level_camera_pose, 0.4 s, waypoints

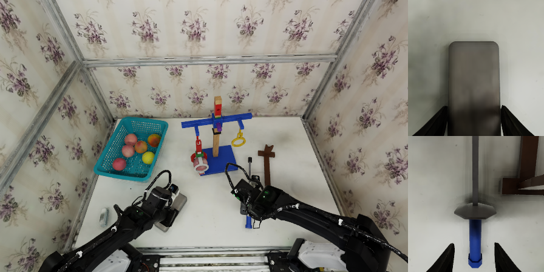R 179 843 303, 4 95 31, 99 0 -13, 45. L -155 882 307, 25 87 42, 86 0 -51, 62. Camera 923, -1 78 63, 100 1 0
R545711326504595531599500487045 L461720327525587542586500449062

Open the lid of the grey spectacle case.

R545711326504595531599500487046 L461720327525587542586500449077
